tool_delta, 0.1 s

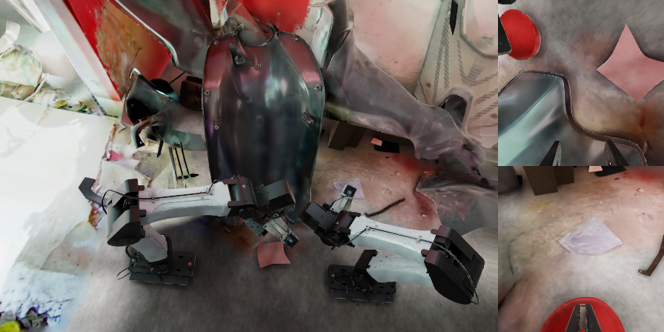R 309 908 383, 39 60 70, 87 0 -49, 6. L 82 832 307, 36 92 13, -68 35 -65, 40. Camera 990, 1 86 51, 100 -2 0

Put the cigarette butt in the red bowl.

R481499505502497497495 L500500500500500500501
